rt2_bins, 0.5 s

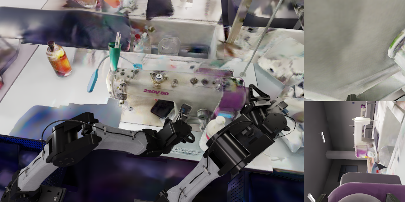R 439 -500 168, 97 25 7, 7 1 -100, 63. L 344 -276 65, 83 -38 -40, -41 -91 0, 0. Camera -101 -206 809, 57 8 -82, 14 -99 0

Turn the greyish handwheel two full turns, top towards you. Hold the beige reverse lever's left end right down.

0 129 128 130 126 117 127 0 128 128 128 128 128 128 255
